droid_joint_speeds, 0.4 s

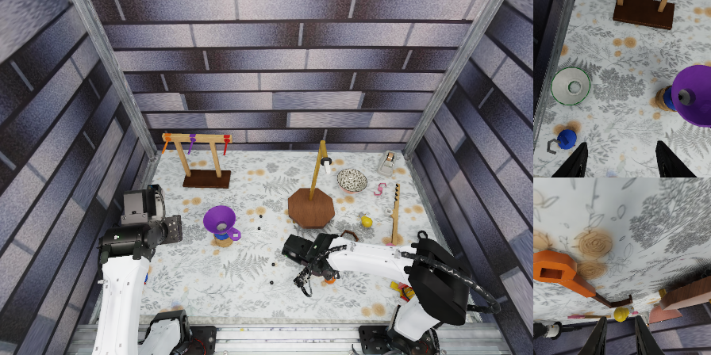R joints 57 95 57 -54 35 -68, 223 -133 64, 45 -33 -83, 77 62 18, 27. L joints 8 54 63 -64 0 0, 239 334 229, 56 8 -82, 13 -99 0, 61. Camera -120 59 893, 63 0 -78, 0 -100 0

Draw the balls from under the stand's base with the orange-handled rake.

[0.14, -0.18, -0.01, -0.22, -0.09, -0.23, 0.53, 0.00, 0.00, 0.00, 0.00, 0.00, 0.00, 0.35]
